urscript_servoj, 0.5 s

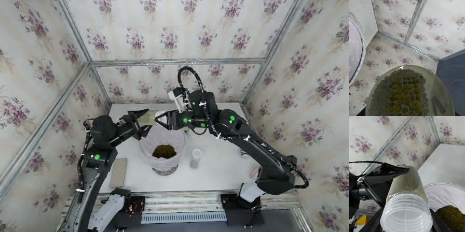R joints 55 93 116 -46 -12 33, 228 89 444, 36 86 -37, 65 -52 -56, 57. L joints -10 50 63 -20 35 -113, 257 154 415, 69 -72 -9, 37 24 90, 63. Camera -127 53 878, 64 -2 -77, -2 -100 0
servoj([0.9555, 1.6277, 2.0265, -0.7960, -0.2010, 0.5775]) # right
rq_move(99) # right
servoj([-0.1809, 0.8676, 1.1014, -0.3419, 0.6144, -1.9640]) # left
rq_move(83) # left

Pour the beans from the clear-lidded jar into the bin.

servoj([0.9590, 1.6189, 2.0158, -0.7920, -0.1912, -0.7137]) # right
rq_move(147) # right
servoj([-0.1809, 0.8682, 1.1017, -0.3420, 0.6129, -1.9658]) # left
rq_move(138) # left
